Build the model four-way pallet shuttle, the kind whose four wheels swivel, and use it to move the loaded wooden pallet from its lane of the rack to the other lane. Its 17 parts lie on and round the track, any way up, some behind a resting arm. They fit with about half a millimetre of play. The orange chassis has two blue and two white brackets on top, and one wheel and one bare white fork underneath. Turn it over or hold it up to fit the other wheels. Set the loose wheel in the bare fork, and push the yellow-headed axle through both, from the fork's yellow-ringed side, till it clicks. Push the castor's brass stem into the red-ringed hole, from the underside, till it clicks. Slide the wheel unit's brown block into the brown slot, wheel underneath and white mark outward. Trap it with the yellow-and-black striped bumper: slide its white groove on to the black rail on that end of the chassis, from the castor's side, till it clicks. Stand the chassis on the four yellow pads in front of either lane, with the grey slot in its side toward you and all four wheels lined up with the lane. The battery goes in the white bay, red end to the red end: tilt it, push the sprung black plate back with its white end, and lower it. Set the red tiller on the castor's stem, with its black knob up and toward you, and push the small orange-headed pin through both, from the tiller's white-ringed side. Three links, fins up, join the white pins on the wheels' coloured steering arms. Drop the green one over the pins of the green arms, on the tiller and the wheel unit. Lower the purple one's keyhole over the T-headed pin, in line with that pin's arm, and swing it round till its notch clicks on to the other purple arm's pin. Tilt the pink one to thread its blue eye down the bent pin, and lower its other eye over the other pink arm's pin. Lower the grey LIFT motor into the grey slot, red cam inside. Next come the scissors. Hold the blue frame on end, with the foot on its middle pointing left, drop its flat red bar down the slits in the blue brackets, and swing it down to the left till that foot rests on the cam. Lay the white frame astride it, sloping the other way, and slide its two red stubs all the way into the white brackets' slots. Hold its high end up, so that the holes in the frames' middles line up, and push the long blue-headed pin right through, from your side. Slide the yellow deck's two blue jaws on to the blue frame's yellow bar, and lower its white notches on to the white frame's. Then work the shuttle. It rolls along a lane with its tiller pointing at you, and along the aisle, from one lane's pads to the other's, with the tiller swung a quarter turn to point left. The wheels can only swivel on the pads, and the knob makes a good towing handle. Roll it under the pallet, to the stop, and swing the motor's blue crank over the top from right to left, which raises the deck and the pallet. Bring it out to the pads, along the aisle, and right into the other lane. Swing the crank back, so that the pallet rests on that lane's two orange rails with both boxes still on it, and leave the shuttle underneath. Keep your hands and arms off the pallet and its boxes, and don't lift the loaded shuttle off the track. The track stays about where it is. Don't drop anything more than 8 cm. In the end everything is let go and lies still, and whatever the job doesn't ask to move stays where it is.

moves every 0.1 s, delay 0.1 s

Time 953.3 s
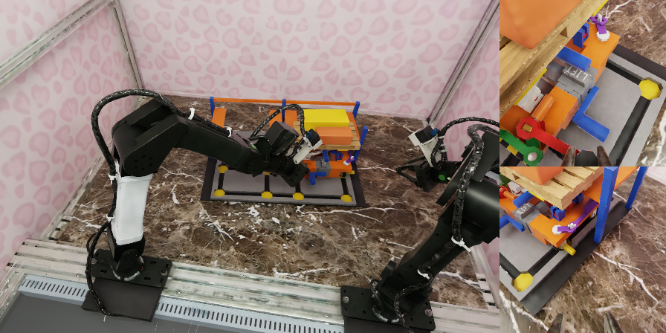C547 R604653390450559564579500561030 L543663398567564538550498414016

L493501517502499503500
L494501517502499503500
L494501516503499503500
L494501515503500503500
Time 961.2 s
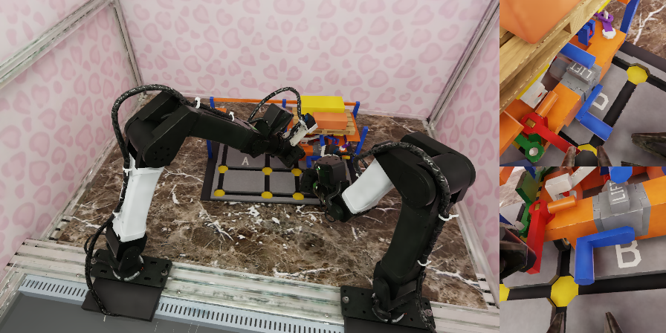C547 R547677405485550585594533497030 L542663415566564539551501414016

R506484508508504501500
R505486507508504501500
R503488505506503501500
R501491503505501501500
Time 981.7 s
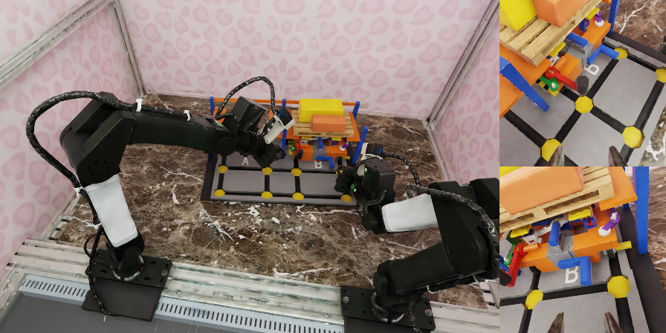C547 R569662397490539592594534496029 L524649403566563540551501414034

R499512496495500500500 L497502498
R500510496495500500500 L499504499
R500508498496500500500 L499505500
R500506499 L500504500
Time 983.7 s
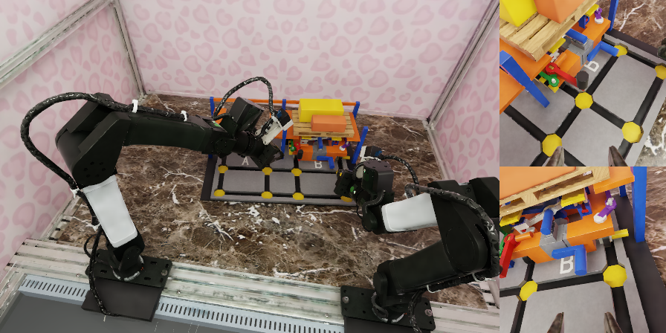C547 R569666395490544589594534494029 L523649402566564540551501414034

hold
hold
hold
hold
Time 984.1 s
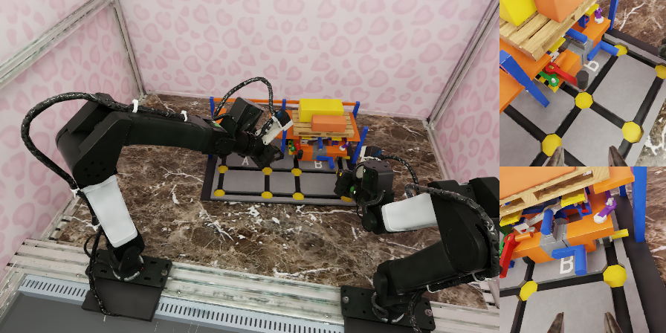C547 R569666395490544589594534494030 L523650402566564539551501414034

hold
hold
hold
hold
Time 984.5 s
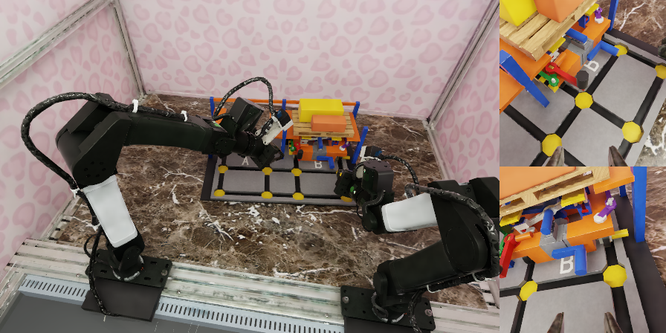C547 R569666395490544589594534494030 L523650402566564539551501414034

hold
hold
hold
hold
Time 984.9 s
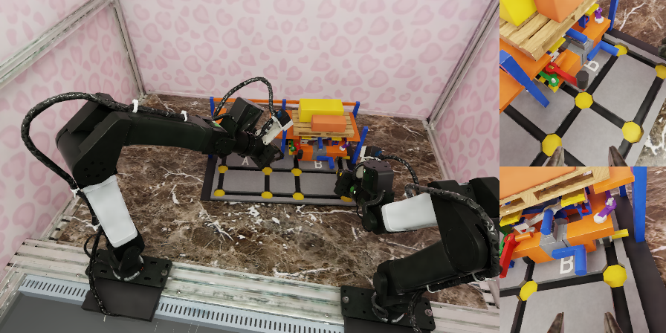C547 R569666395490544589594534494030 L523650402566564539551501414034

done
